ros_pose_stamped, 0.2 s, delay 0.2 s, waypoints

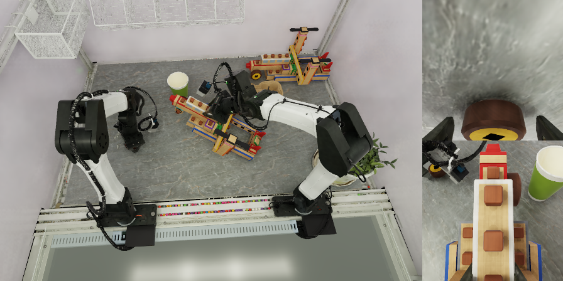R 327 6 155, 33 70 -63, 90 -43 0, 31. L 287 322 16, -13 22 -97, -86 -50 0, 75. Camera -163 7 844, 47 -1 -88, -6 -100 -2
right_pose: {position: {x: 0.3273, y: 0.0059, z: 0.1552}, orientation: {x: -0.764, y: -0.484, z: -0.362, w: 0.228}}
right_gripper: {position: 0.0313}
left_pose: {position: {x: 0.2866, y: 0.3217, z: 0.0163}, orientation: {x: -0.860, y: 0.494, z: 0.112, w: 0.063}}
left_gripper: {position: 0.0746}

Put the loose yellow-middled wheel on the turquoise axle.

right_pose: {position: {x: 0.3277, y: 0.0067, z: 0.1555}, orientation: {x: -0.766, y: -0.481, z: -0.361, w: 0.227}}
right_gripper: {position: 0.0000}
left_pose: {position: {x: 0.2874, y: 0.3215, z: 0.0170}, orientation: {x: -0.859, y: 0.494, z: 0.115, w: 0.062}}
left_gripper: {position: 0.0350}
